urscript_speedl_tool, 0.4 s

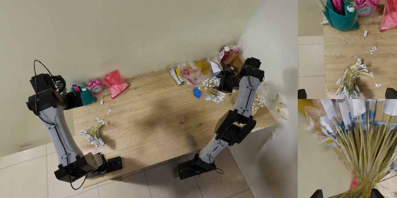R 361 762 498, -38 80 46, -21 41 -89, 57. L -365 689 342, -11 90 42, 96 -2 28, 92. Camera 992, 0 89 46, 100 0 0

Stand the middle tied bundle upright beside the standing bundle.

speedl(in_tool([0.098, -0.033, 0.047, -0.01, 0.08, 0.57]), a=5) # right
rq_move(206) # right
speedl(in_tool([0.000, 0.000, 0.000, 0.00, 0.00, 0.00]), a=5) # left
rq_move(0) # left
